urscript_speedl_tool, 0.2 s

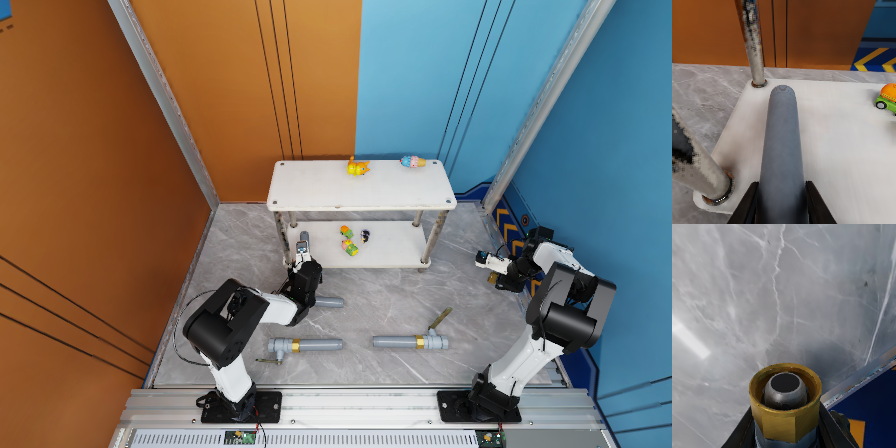R 524 834 462, -1 98 22, 54 -18 82, 41. L -109 797 525, -10 35 93, 100 1 10, 33. Camera 893, -1 76 65, 100 1 0

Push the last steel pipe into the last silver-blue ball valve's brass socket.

speedl(in_tool([0.128, -0.058, -0.071, -0.40, 0.38, -0.26]), a=5) # right
rq_move(255) # right
speedl(in_tool([0.043, 0.004, -0.130, -0.02, 0.09, -0.13]), a=5) # left
rq_move(255) # left
